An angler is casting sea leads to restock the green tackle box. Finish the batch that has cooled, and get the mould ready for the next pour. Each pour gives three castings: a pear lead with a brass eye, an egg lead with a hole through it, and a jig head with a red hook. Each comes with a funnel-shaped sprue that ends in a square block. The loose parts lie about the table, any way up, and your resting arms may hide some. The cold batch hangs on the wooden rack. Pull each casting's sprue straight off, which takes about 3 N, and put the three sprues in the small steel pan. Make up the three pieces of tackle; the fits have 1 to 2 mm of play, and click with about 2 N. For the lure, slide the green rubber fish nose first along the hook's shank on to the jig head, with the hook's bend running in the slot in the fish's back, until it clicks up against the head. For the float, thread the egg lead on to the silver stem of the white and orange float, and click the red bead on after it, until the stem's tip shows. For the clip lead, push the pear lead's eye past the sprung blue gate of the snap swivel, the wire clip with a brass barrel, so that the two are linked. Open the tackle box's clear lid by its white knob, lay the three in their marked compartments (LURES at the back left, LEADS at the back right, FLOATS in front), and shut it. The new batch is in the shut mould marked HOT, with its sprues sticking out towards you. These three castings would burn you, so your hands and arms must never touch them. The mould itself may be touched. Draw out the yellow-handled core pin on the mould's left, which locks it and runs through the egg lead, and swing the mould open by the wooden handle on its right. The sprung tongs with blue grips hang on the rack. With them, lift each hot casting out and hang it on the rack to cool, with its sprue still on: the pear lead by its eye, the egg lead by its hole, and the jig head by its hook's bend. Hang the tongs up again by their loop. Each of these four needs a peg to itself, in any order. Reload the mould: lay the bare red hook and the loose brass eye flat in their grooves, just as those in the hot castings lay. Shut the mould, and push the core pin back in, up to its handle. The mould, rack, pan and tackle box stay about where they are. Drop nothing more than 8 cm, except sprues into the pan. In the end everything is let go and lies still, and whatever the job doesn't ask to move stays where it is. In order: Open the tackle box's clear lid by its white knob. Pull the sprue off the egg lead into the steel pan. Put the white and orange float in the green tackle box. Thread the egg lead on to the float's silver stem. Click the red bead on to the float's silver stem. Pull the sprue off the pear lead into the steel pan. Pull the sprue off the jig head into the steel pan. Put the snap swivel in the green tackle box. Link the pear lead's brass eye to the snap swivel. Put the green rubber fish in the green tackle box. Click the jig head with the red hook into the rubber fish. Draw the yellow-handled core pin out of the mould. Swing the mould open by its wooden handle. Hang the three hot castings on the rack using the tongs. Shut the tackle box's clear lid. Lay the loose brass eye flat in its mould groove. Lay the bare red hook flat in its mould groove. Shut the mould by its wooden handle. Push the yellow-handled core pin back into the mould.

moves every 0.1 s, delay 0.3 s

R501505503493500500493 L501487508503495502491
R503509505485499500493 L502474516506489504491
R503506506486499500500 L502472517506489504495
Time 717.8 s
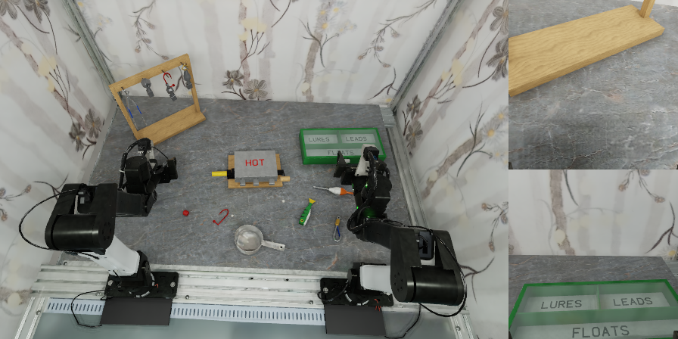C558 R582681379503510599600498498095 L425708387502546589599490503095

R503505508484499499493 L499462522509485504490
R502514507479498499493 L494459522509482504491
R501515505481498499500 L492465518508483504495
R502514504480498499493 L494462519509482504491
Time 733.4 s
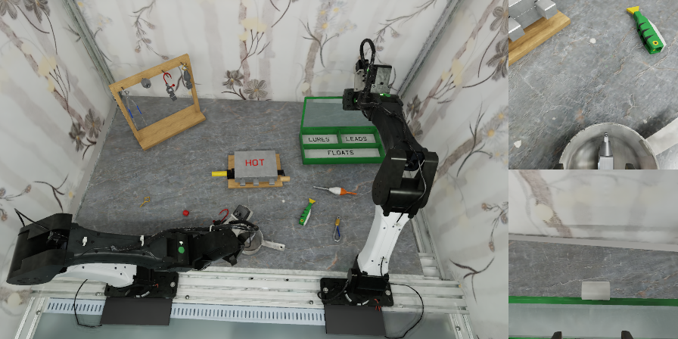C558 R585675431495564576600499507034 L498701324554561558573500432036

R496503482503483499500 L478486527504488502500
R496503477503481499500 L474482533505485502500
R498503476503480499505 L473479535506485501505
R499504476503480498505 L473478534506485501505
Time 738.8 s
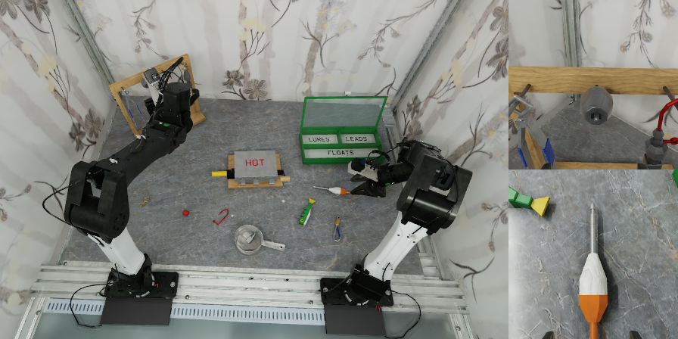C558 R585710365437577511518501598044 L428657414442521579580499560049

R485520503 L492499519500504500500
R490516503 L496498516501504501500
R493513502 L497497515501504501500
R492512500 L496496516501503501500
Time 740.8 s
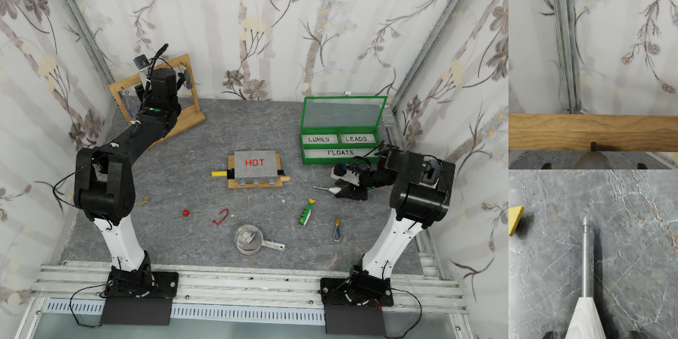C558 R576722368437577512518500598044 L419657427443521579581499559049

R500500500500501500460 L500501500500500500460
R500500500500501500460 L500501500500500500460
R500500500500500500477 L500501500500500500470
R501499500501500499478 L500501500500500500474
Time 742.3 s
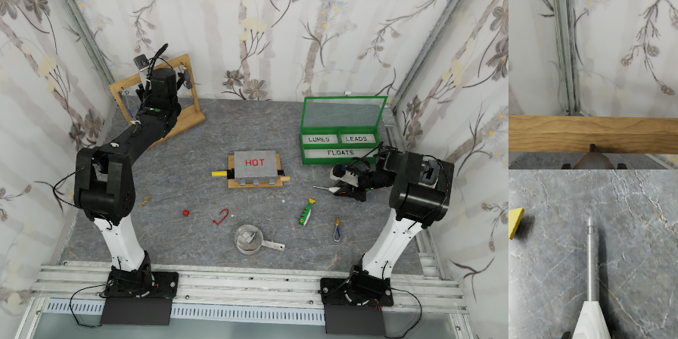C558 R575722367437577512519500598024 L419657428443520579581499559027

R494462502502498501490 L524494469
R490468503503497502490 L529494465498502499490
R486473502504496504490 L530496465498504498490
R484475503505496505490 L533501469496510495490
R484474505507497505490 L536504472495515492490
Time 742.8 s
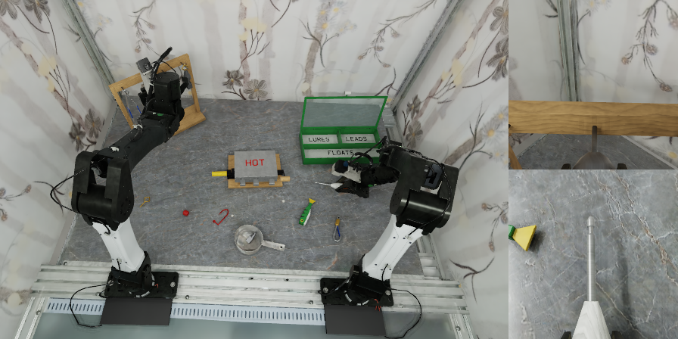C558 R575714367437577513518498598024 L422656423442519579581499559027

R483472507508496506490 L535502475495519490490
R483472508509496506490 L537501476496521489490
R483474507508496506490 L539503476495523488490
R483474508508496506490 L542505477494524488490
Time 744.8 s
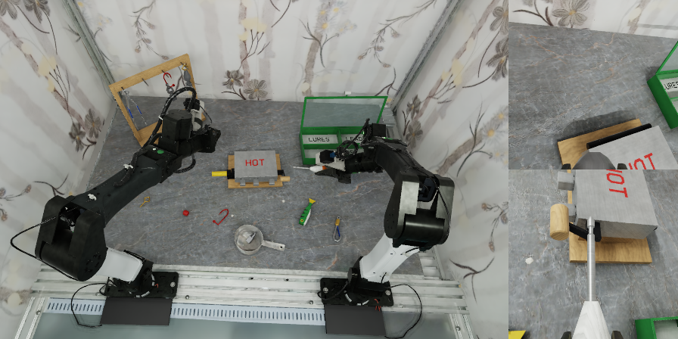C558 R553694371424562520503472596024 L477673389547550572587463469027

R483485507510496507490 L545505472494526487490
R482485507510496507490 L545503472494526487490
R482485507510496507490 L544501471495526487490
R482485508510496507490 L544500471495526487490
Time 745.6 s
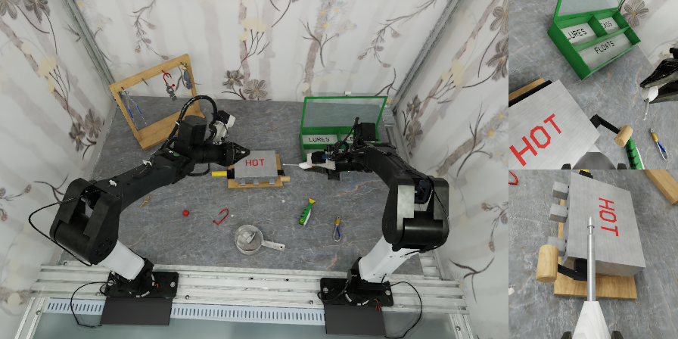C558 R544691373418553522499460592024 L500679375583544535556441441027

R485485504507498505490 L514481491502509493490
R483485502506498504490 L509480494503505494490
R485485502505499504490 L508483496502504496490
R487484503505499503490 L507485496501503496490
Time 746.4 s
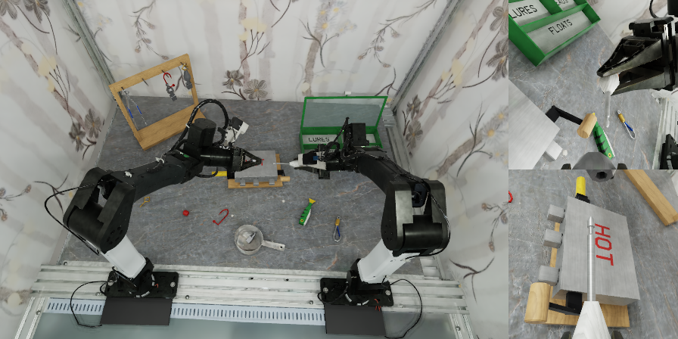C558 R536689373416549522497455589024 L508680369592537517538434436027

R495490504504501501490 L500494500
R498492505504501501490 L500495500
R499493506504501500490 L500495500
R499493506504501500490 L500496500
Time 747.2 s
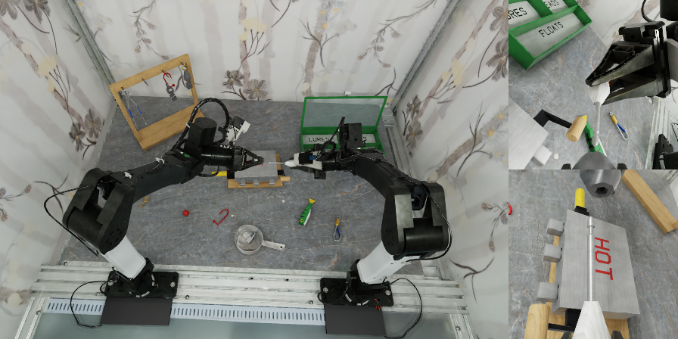C558 R533687372415548522498455589024 L509678369593534515536433435027

R500497503
R500497502
R500497502
R500497502
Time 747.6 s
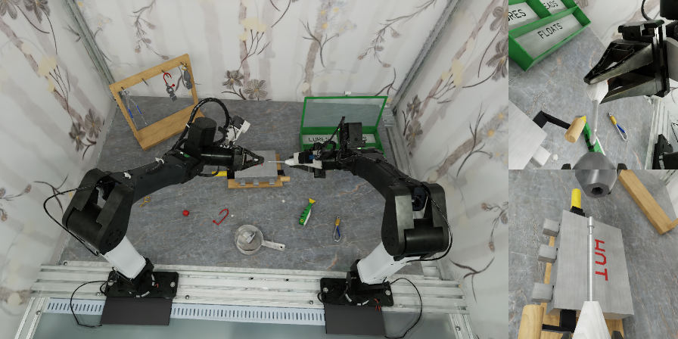C558 R532686373415547523498453588024 L509677369593534516535433435027

R500497502
hold
hold
hold
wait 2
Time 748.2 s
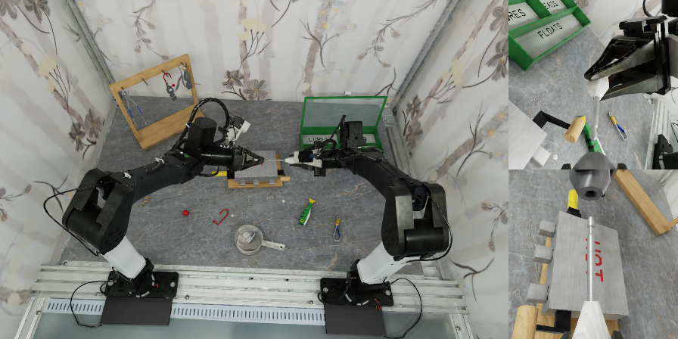C558 R532685374415547524498452588023 L509677369593534516535433435027

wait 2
R497500499
R495499499500498500490
R492498500
R491497500501497500490
R494499500
R497502500
R499504500
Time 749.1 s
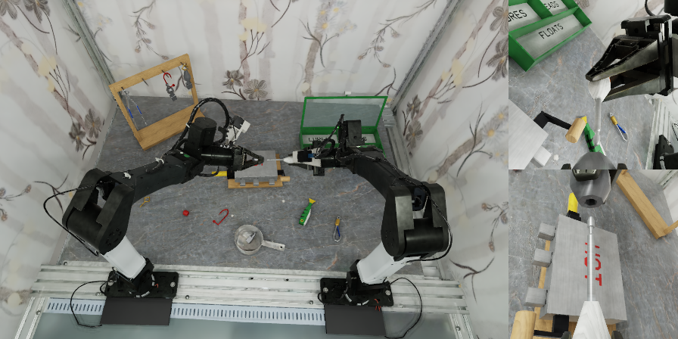C558 R531684374415546523497451587023 L509677369593534516536433435027

R499505499
R499505499
R499505499
R499505499
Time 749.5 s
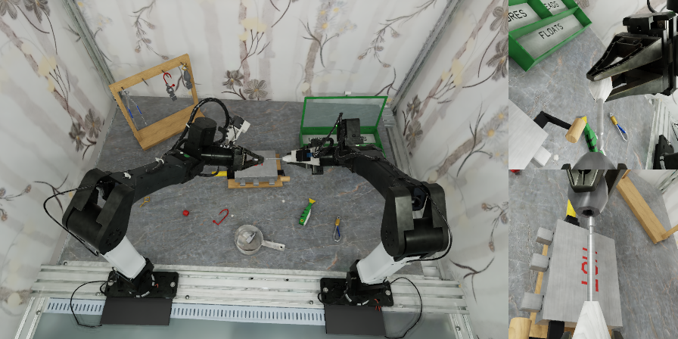C558 R530683374414546523496450586024 L509677369593534516536433435027

R499504499
R500504500
R500504500
R500502500
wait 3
R495498500501499500490
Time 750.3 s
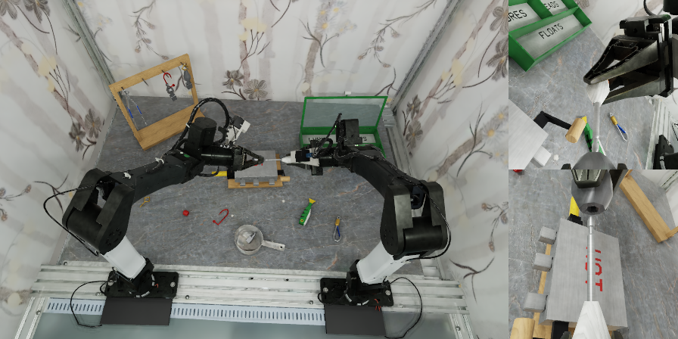C558 R530684374414547522495451587024 L509677369593534516536433435027

R490496500502497501490
R484494499501498501490
R482493498
R480492496500501501490
R482492495
R486493496500503500490
R493495497500504500490
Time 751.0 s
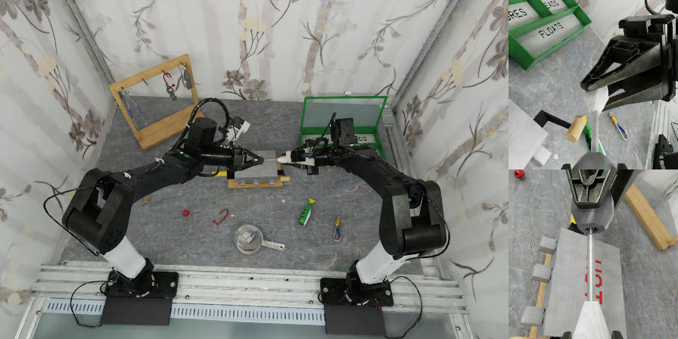C558 R525683373414546520493450586024 L509678369593535516536433435027

R495496497500504500490
R496496497500504500490
R494495497500503500490
R494495497
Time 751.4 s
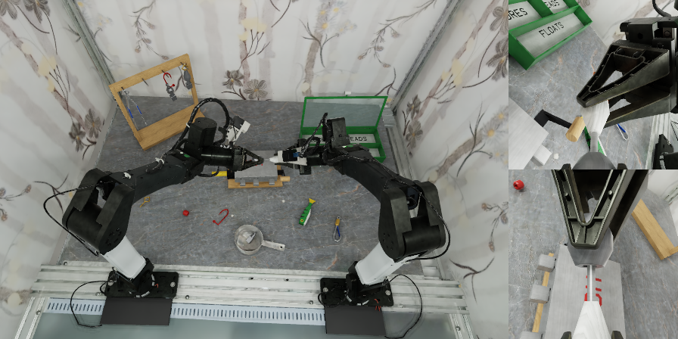C558 R520682372413546519493451587024 L509678369592535516536433435027

R494496497
R496496497
R499497498
R501498498
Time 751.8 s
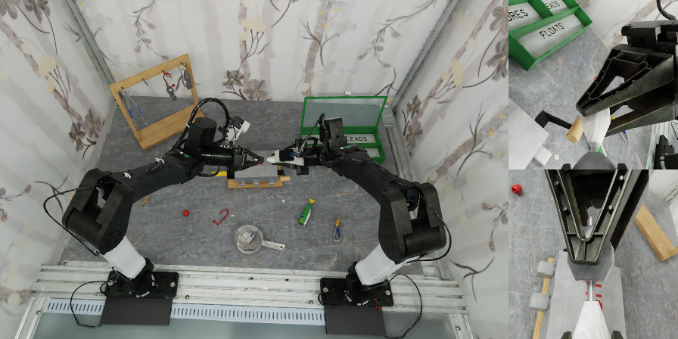C558 R518681372413546520494451587024 L509677369592534516536433435027

R502498498
R502498498
R502498499
R501499499
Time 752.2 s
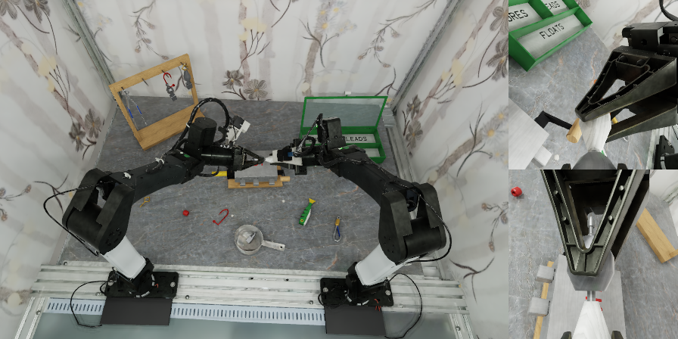C558 R517681371414546520494451587024 L509677369592534516536433435027

hold
hold
hold
hold
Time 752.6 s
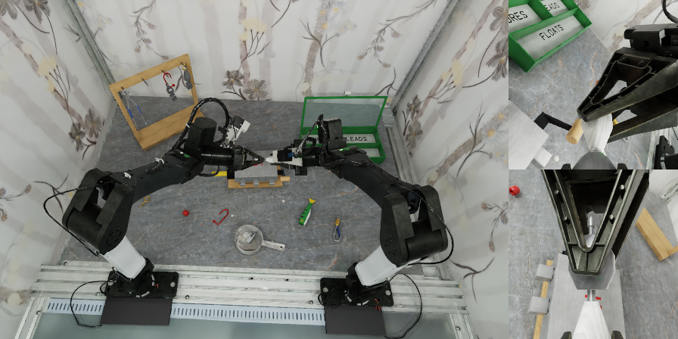C558 R517681371414546522495451587024 L509677369593534516536433435027

hold
L499501499499501501514
L499501499499501501512
L499501500500501501510
hold
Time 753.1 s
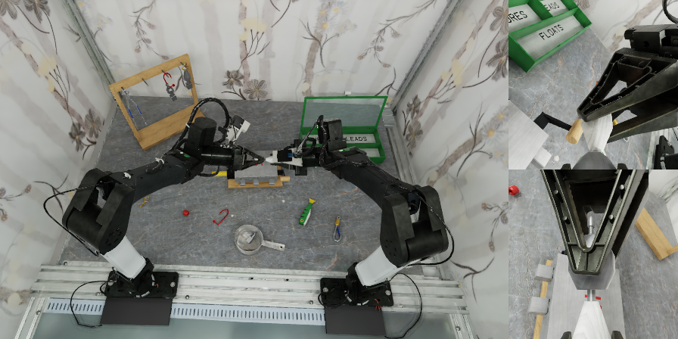C558 R517681371414546522496451587024 L509677369593534516536433435028

R500498500
hold
R500498500
R500498500
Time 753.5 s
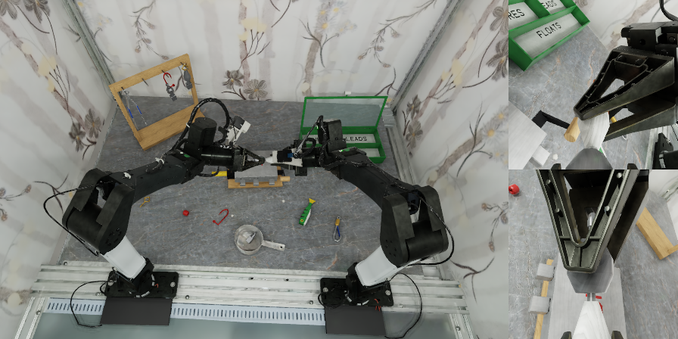C558 R517681371414547522496451587024 L509677368593534515535433434038

R500498500 L486496499
R500498500 L472492497499499500500
R500498500 L469490496
L465494491501501503500
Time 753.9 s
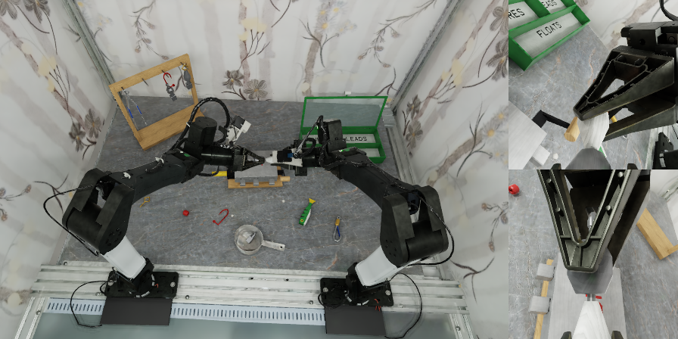C558 R517681371414547522496451587024 L509677368593535515535434434038

L466505485500505508500
L466520481500509514500
L467526480501511519500
L469527479503514522500
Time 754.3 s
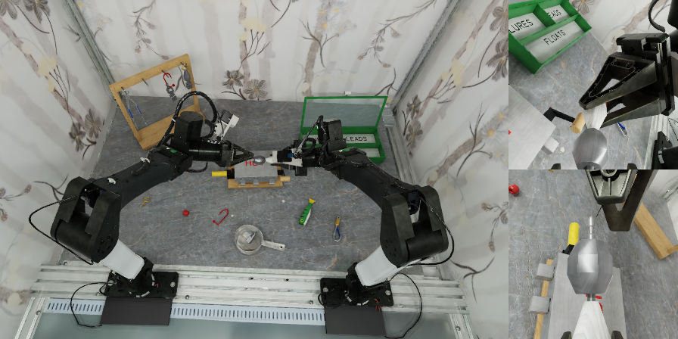C558 R517681371414547522496451587024 L501672369592534517536436432038

L469529477503515523500
L467533477502515525500
L465540477501515526500
L464542477501514527500
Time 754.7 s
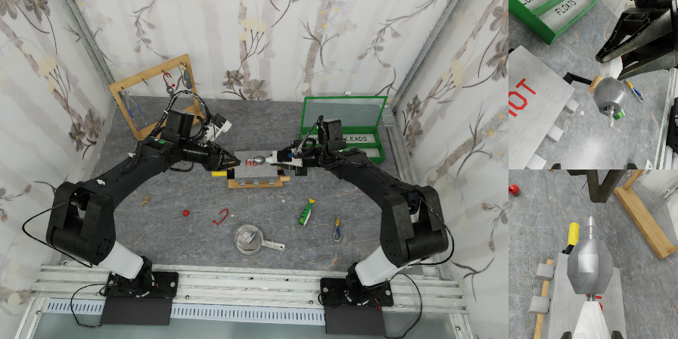C558 R517681371414547522496451587024 L491675365587548510539446426038

L462541477501514527500
L462538478501514528500
L462536480502514528500
L462535480502514528500
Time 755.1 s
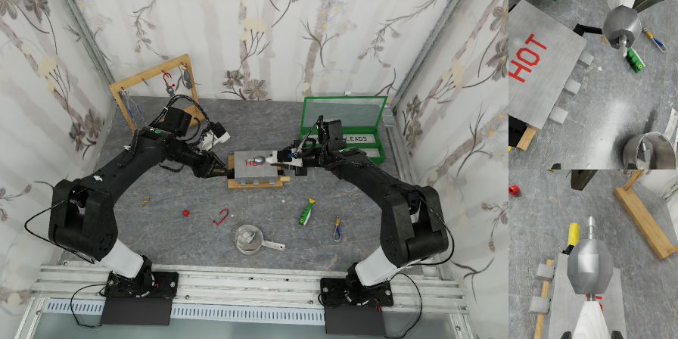C558 R517681371414547522496451587024 L483682361576565502537460417038

L462535479501515527500
L462534479501515527500
L461534477501515528500
L461535476501514528500
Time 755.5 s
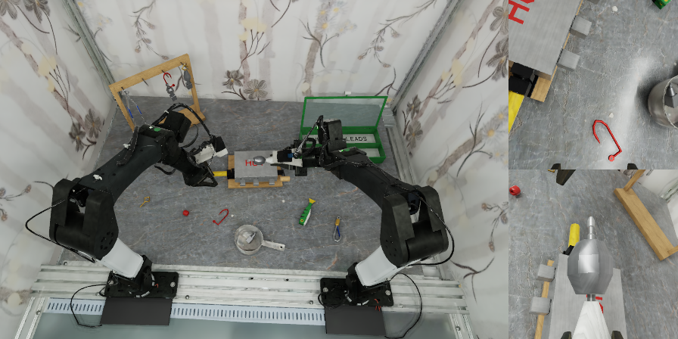C558 R517681371414546522495451587024 L474690357558581498533475409038

L460534475501514528500
L462529477502513526500
L465523480502512524500
L469520483502510521500
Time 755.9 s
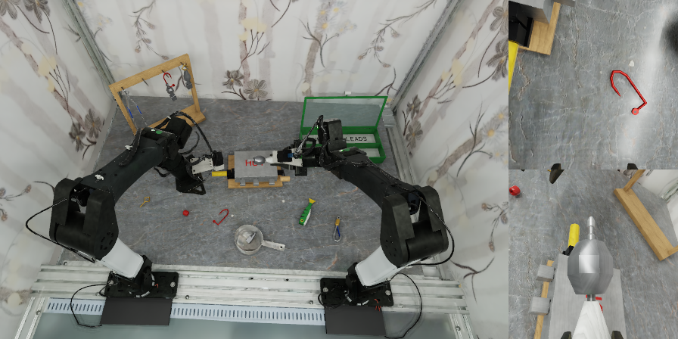C558 R517681371414546522495451587024 L464697354537593497524487404038

L477515486500506515500
L480513487500505513500
L482511489500504512500
L483512488499504511500
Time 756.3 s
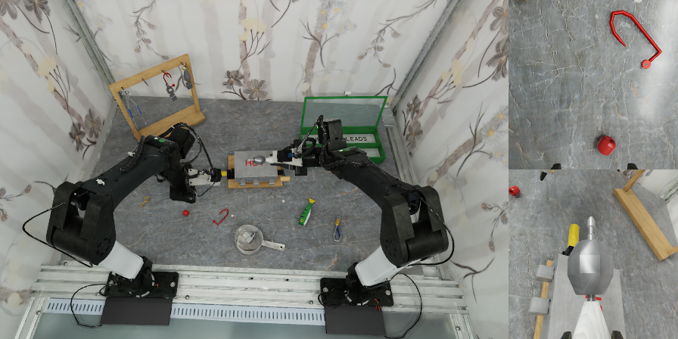C558 R517681371414546522495451587024 L456703350518598499514496401038

L484511488499503510500
L484511488499503510500
L485511487499503510500
L485510488499503510500
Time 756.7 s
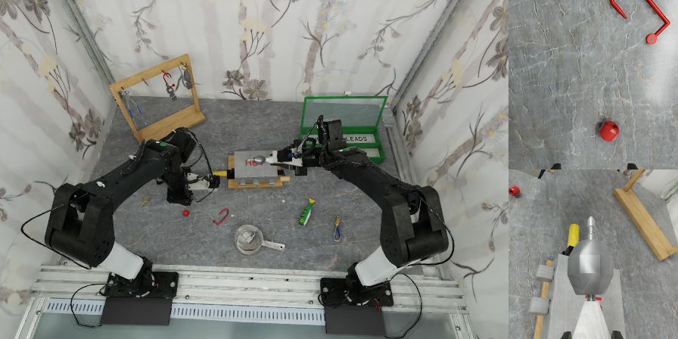C558 R517681371414546522495451587024 L453705349510599501509500400038

L487509489499502508500
L489507490498501506500
L491506490498500505500
L492505490497500504500
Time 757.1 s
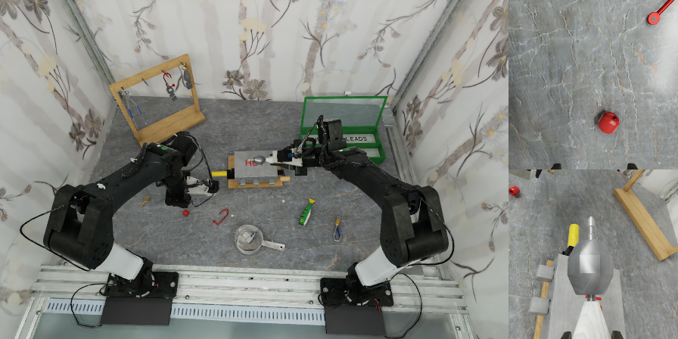C558 R517681371414546522495451587024 L451707348504600502506502400038

L493505490497500504500
L493505490497499504500
L494505491497499503500
L495503493498499502500
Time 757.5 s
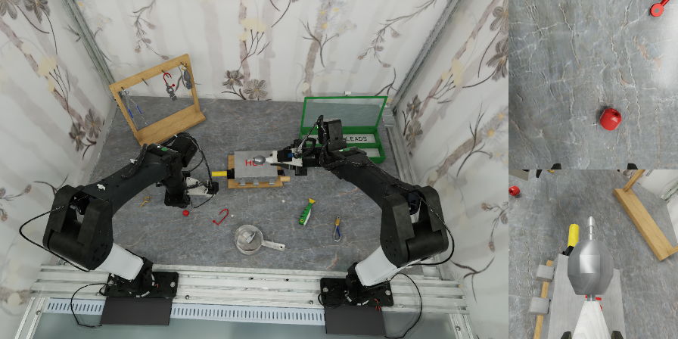C558 R517681371414546522495451587024 L450707348502600503504503400038

L497501495
L498500497
hold
hold
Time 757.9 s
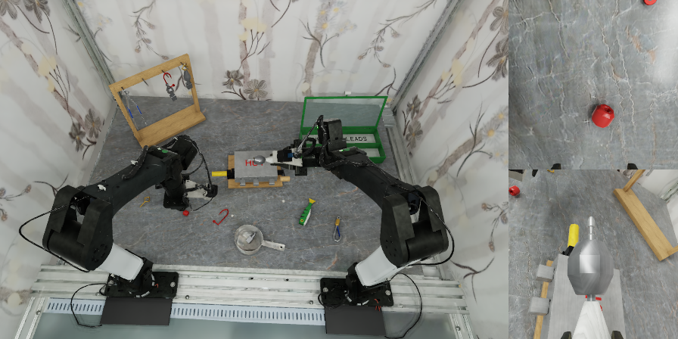C558 R517681371414546522495451587024 L448708346500600501504501400038

hold
hold
L500504500499507500500
L501507499499514500500
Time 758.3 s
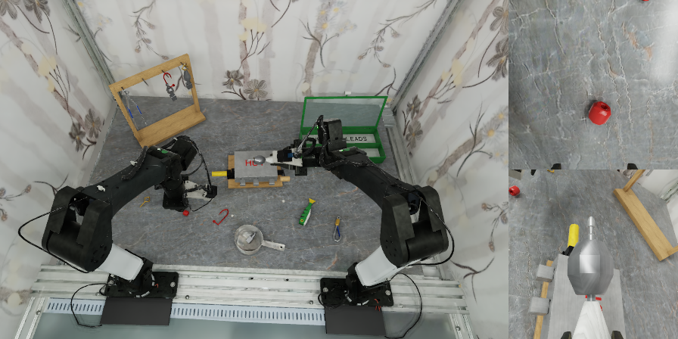C558 R517681371414546522495451587024 L448708346499600501504501400038

L501511499500521500500
L502513501500525500500
L503513503501527499500
L504512505501527499500
L504516504501524499500
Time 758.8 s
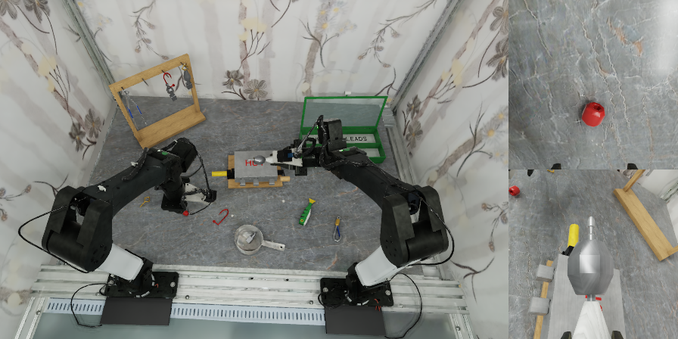C558 R517681371414546522495451587024 L447710344499600499494499400038

L504518504501520499500
L503520504500514499500
L504519505501510499500
L504517506501507499500
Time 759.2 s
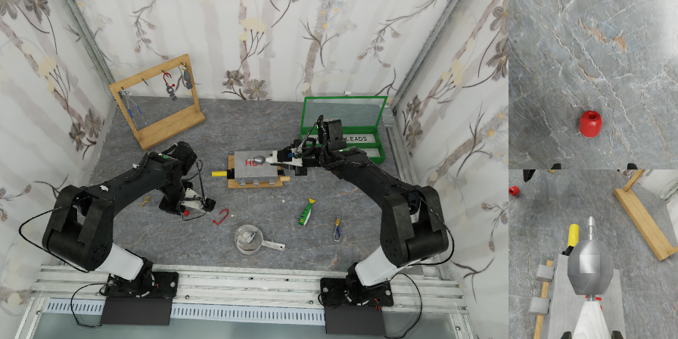C558 R517681371414546522495451587024 L447713344499600500472500404038

L504513505501505499500
L504511505501503499500
L503511505
L503513503
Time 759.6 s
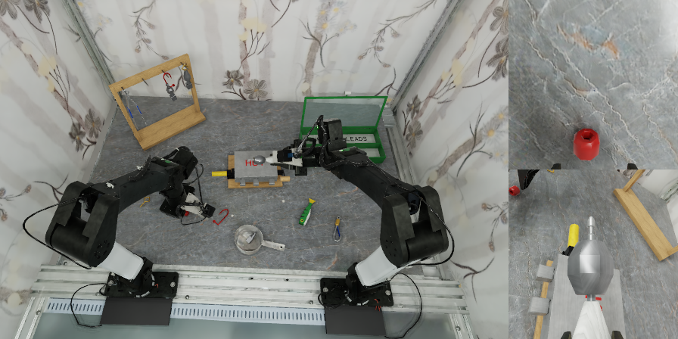C558 R517681371414546522495451587024 L447718344499600500465500406038

L503514503
L503513503
L503509503
L503507503
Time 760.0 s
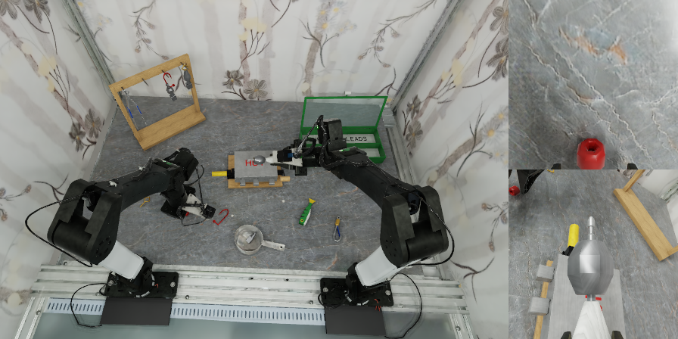C558 R517681371414546522495451587024 L448720345500600501464501407038

L502505502
L502505501
L502505501
L502505501
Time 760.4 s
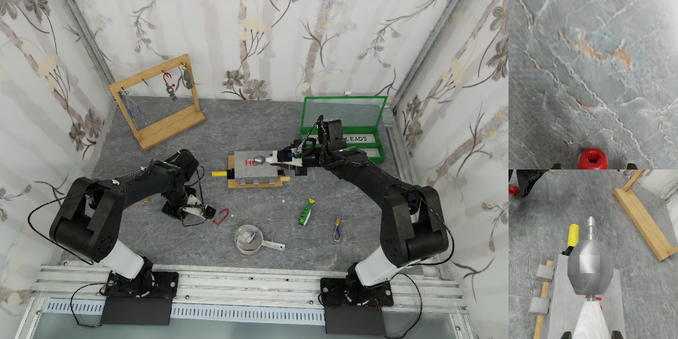C558 R517681371414546522495451587024 L448722345500600501464501407038

L502504501
L501502501
hold
hold
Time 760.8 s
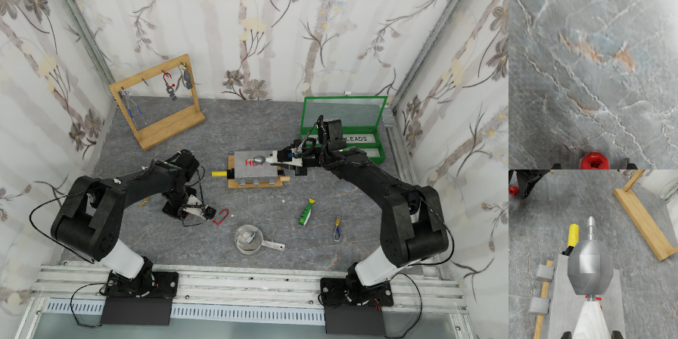C558 R517681371414546522495451587024 L448723345500600501464501407038

hold
L501500499499500500462
L501500499499500500462
L501500500499500500484
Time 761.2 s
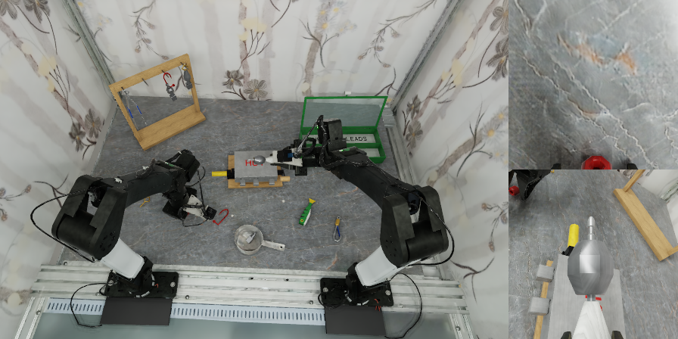C558 R517681371414546522495451587024 L448723346500600501462501407038

L501499500500500500484
L501499500500500499484
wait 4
R505501497494502501490 L501486499
R511502495488504502490 L501472499
R514503491482505503490 L510464504506501498490
R516504488478505503490 L518462509513502497490
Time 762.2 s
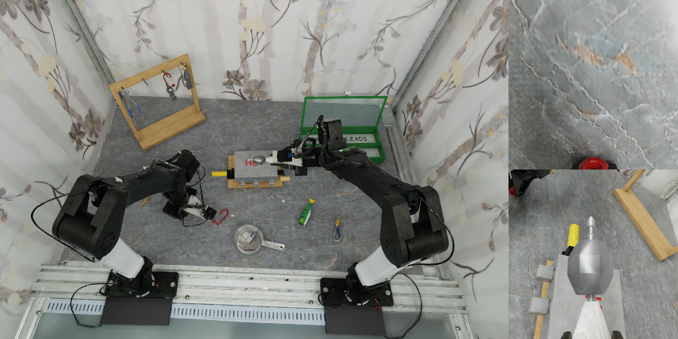C558 R517681371414546522495451587024 L448723345500600500462500407017

R514505485477505504490 L526469509518503495490
R513504483476505504490 L529474512521502494490
R513504483475505504490 L531476518524501494490
R514504482475505504490 L532478521526500493490
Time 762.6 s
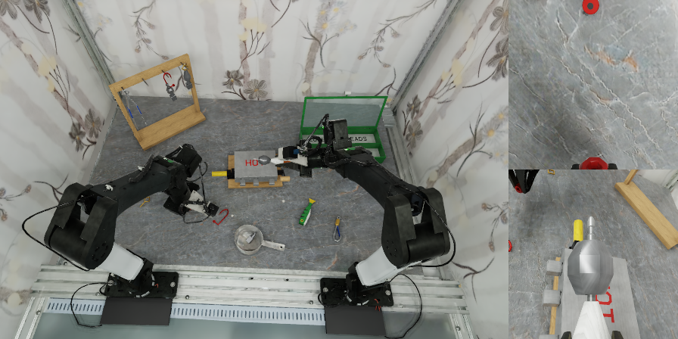C558 R521681370414547520501463593024 L453714346503600507458507409017

R514505482474505504490 L532478524527499492490
R514504483475505505490 L533476526529499491490
R513503483475504505490 L534473529530498490490
R513503482475504505490 L535471530531498489490
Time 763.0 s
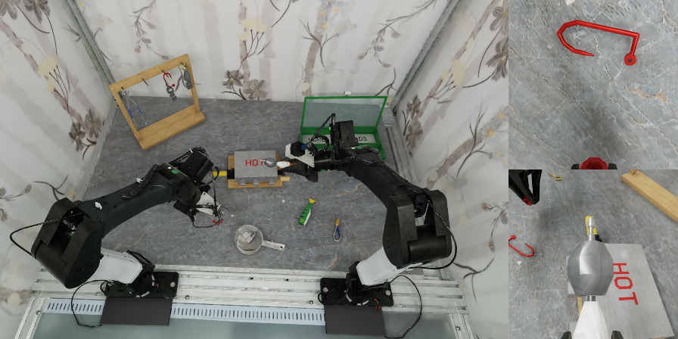C558 R526682366414548516508482598024 L464708348512596524453527416017

R512504482474504505490 L536469531531498489490
R512507481472504505490 L536466531532498488490
R512508481471505505490 L537463531532498487490
R512509481471505505490 L537463531532498486490
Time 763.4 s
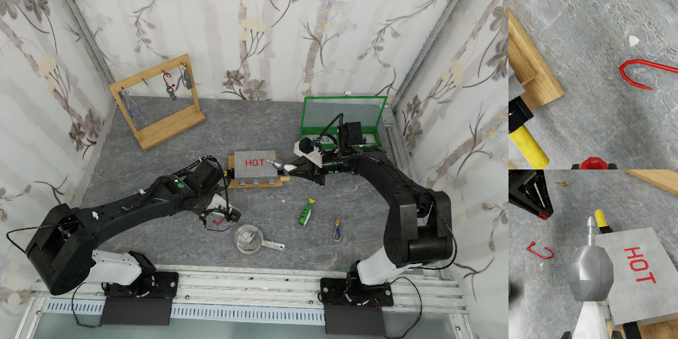C558 R531682363413547512514501599024 L475704351521587544451548427017

R512509481471505506490 L537462531532498486490
R512509481471505506490 L537463530532499486490
R512508481471505506490 L537462529532499486490
R512507481471504506490 L537459528533500486490
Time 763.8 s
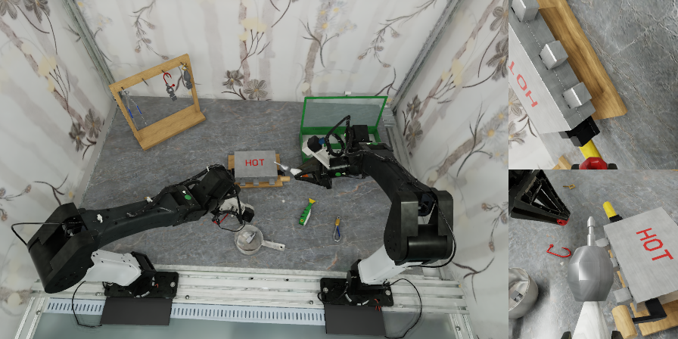C558 R535683360411546507519522596024 L487698356531572562453569444017

R512505481472504506490 L538455528534500485490
R512505481472504507490 L537452527534500484490
R509504481474504507490 L536450525534500483490
R506503482476504506490 L534449523533500483490
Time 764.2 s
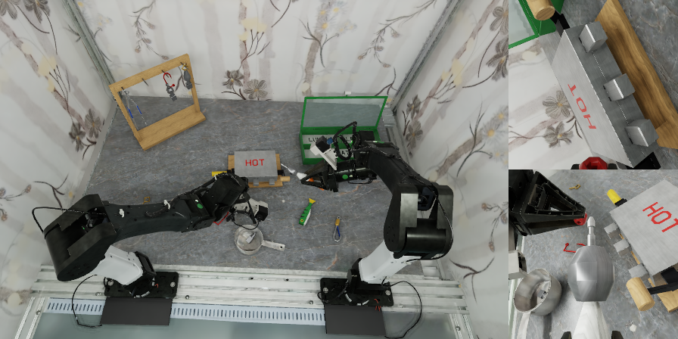C558 R540684357410543503524543587024 L499694361540553575457583465017

R502501485481502505490 L523452517526499484490
R499500489484501505490 L520450515524498484490
R497500491486501505490 L518447515523498483490
R496501493487501504490 L519452514522499484490
